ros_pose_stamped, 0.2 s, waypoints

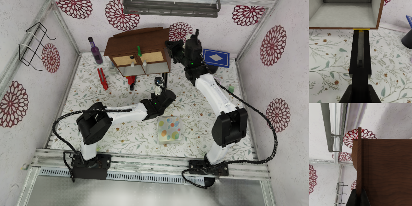R 505 -56 350, 79 59 -17, -1 -27 -96, 6. L 370 -55 143, 87 -14 -47, -3 -97 24, 20. Camera -122 -21 935, 46 1 -89, 5 -100 1
right_pose: {position: {x: 0.5050, y: -0.0558, z: 0.3496}, orientation: {x: -0.716, y: 0.272, z: -0.347, w: 0.542}}
right_gripper: {position: 0.0059}
left_pose: {position: {x: 0.3698, y: -0.0547, z: 0.1429}, orientation: {x: 0.855, y: 0.051, z: 0.504, w: 0.113}}
left_gripper: {position: 0.0200}

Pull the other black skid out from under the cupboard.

right_pose: {position: {x: 0.5050, y: -0.0558, z: 0.3496}, orientation: {x: -0.716, y: 0.272, z: -0.346, w: 0.542}}
right_gripper: {position: 0.0000}
left_pose: {position: {x: 0.3650, y: -0.0544, z: 0.1440}, orientation: {x: 0.855, y: 0.048, z: 0.503, w: 0.115}}
left_gripper: {position: 0.0101}
